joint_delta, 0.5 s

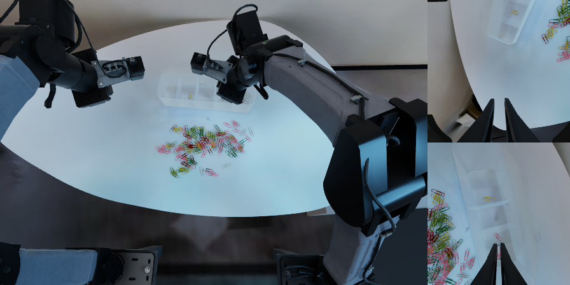R joints 24 122 98 -40 -13 -48, 455 -5 78, 30 38 -87, 93 -30 19, 7. L joints 2 94 84 -55 1 74, 395 264 166, 41 1 -91, -87 -29 -40, 19. Camera 94 3 612, 35 2 -94, 3 -100 -1

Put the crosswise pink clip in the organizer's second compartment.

R499487504508504504493 L500504506503502500501
